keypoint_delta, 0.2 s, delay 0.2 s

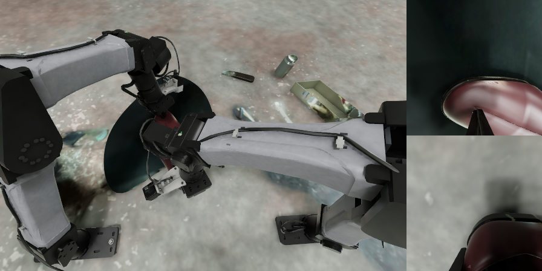R -29 490 83, -9 98 -19, -48 12 87, 18. L -126 484 314, 13 99 -6, 78 -13 -61, 0. Camera 542, 2 90 44, 100 -2 0

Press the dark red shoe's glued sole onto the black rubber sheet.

R498497503493502510511498479 L500531496490501486490501486
